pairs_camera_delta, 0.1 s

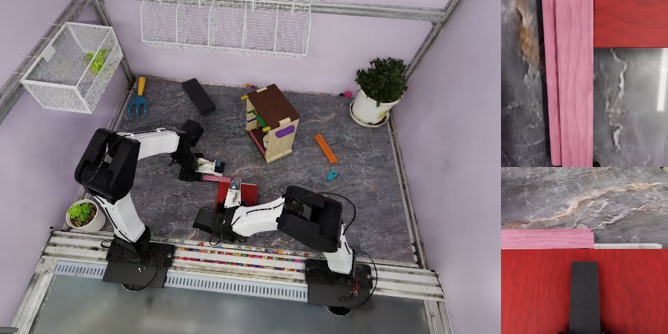R -49 114 929, 7 -38 92, 99 11 -3, 18. L -183 42 980, 20 53 82, -11 85 -52, 0. Camera 888, 2 -50 -87

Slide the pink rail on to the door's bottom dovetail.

R: position x=+0 y=+6 z=+3 rotation rx=-2.0 ry=-0.5 rz=-0.3 grip=-18 | L: position x=+12 y=-7 z=+1 rotation rx=+1.1 ry=+0.2 rz=-0.2
